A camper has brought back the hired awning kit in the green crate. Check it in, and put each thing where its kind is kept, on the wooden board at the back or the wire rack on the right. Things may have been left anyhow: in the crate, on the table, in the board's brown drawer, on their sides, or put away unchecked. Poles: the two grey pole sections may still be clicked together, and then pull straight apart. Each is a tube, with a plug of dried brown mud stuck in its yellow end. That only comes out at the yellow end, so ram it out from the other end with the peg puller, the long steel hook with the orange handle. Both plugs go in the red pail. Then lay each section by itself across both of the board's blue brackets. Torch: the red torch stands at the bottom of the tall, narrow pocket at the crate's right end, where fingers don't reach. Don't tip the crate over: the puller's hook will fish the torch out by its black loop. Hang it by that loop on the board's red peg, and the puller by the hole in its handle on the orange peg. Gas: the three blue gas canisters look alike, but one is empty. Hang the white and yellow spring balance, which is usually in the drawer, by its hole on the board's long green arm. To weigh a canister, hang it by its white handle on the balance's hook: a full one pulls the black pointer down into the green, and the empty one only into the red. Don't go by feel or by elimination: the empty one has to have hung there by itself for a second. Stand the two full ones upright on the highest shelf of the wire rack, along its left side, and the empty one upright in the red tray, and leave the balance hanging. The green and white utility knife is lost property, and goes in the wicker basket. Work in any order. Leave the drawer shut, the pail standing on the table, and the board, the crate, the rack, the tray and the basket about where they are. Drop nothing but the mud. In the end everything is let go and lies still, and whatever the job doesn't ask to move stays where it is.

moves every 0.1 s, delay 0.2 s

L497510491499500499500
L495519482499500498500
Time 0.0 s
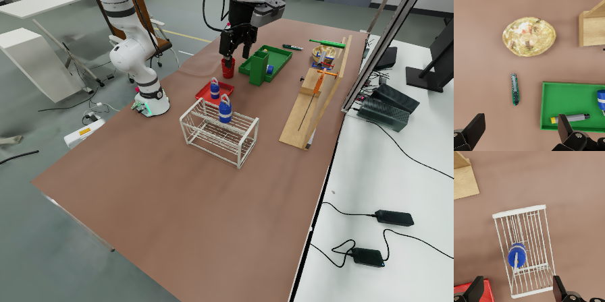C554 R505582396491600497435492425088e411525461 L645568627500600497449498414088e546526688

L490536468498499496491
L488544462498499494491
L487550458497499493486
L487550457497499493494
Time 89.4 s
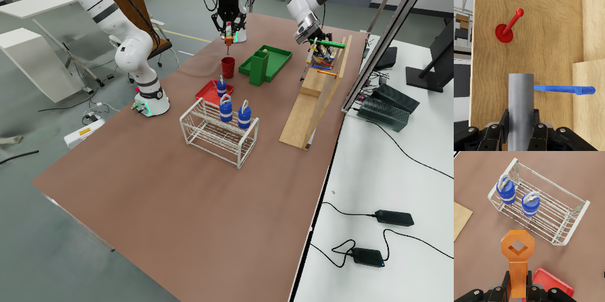C554 R500589453500596474400499497022e380523474 L642633512560558445447581526030e565557647

hold
L504507498
L508514497
L511520495
L510519494
L506513495
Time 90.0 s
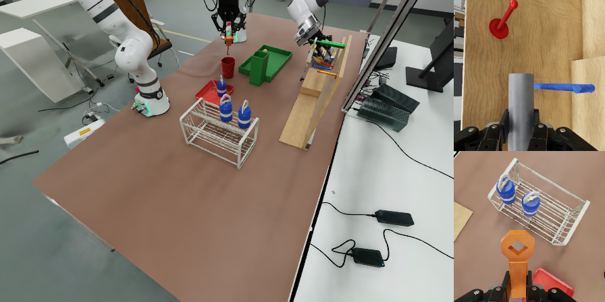C554 R500589453500596474400499497022e380523474 L644639512560558446447580527030e566560646

L503510496
L501504498
L500503498
L499502499
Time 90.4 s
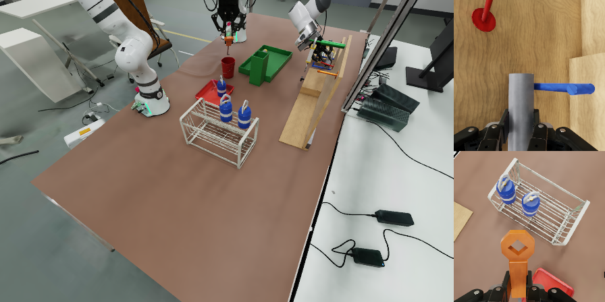C554 R500589453500596474400499497022e380523474 L646642511561558445447581526030e568564644

L499502499
L499502499
L499502499
L499502499
L499502499
L499502499500500500514
L499502500500500500514
L499502500500500500514
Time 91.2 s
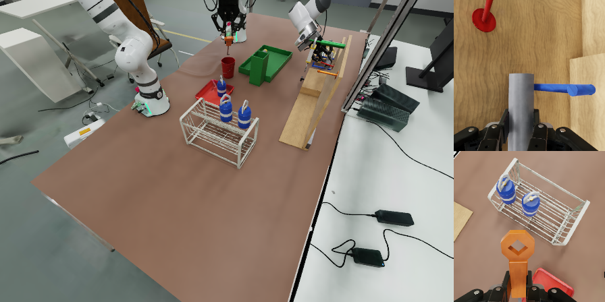C554 R500589453500596474400499497022e380523474 L646642511561558445447581526030e568564644

L500500501500500500508
L494489507
L487482513
L476476524501500501500
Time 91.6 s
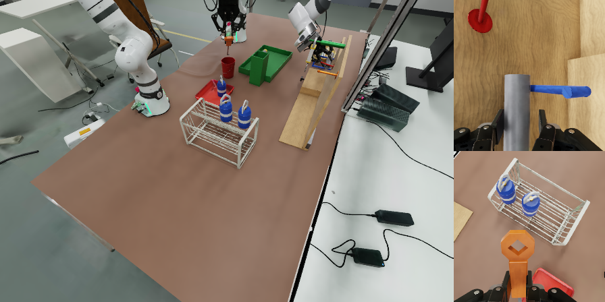C554 R500589453500596474400499497022e380523474 L645643511560558445447581526044e567563644

L471476529
L466492540504499506500
L462506547506498510500
L460518552508498513500
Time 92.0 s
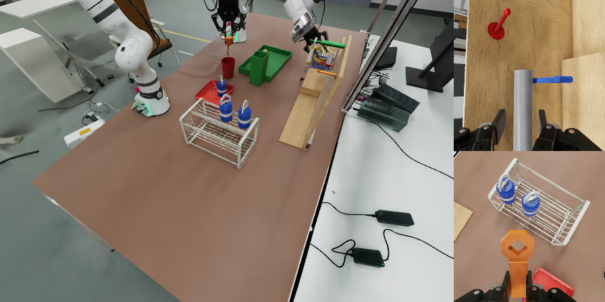C554 R500589453500596474400499497022e380523474 L634633522559560446444579527044e560548653

L461517551507499513500
L461518550507499513500
L461519551507499514500
L460518551507499514500
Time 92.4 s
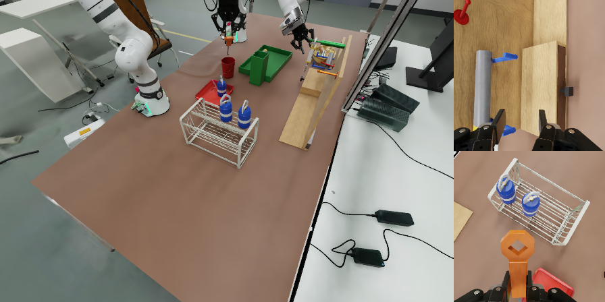C554 R500589453500596474400499497022e380523474 L618641543547575454430564533044e554537665

L459517551507500513500
L459517550508500513505
L459517550507499513505
L460517550507499513505
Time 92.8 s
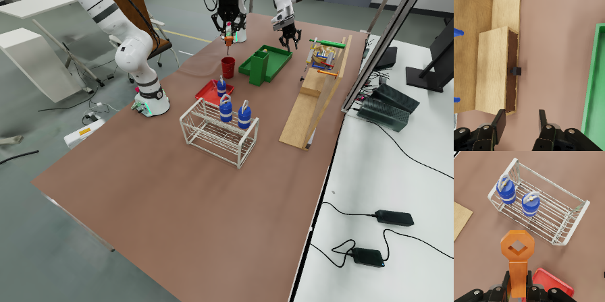C554 R500589453500596474400499497022e380523474 L604648561534586462420548536045e547530674

L461516549507499513500
L476509529504500508500
L475509530504500508500
L468516540506499511500
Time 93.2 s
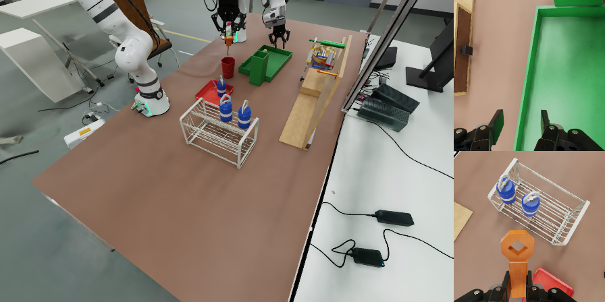C554 R500589453500596474400499497022e380523474 L588655581518594471412529539050e534525683

L459518550507500513500
L462513545505500511500
L470512536504500510500
L476511530504500509500
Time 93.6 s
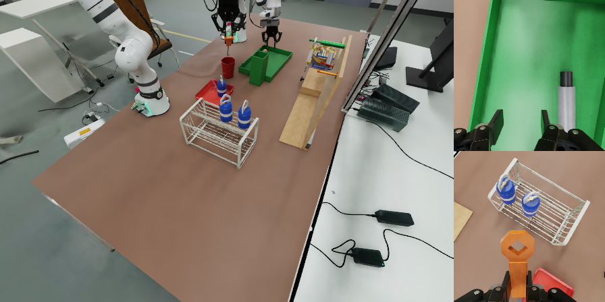C554 R500589453500596474400499497022e380523474 L574661599503598480408510539050e525523687

L483507521503500506500
L487504514502500504500
L493502507
L497501503
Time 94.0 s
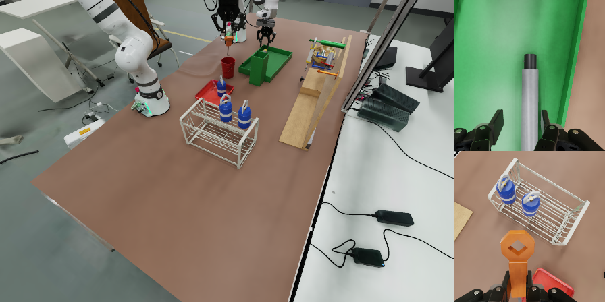C554 R500589453500596474400499497022e380523474 L567665607494599484408501539050e521523691

hold
hold
hold
hold
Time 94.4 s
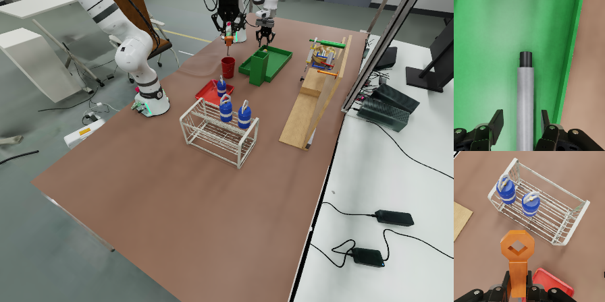C554 R500589453500596474400499497022e380523474 L566665608493599484408500538050e520523691

L498510499
L498519497
L498529495
L499531494501501500500
L499529494
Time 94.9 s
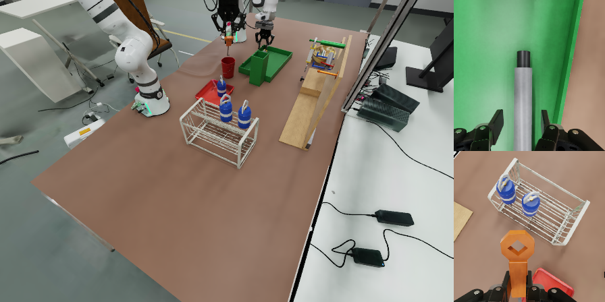C554 R500589453500596474400499497022e380523474 L565670608493599485408499539050e525524688

L499527493
L499520495
L499514496
L501505498
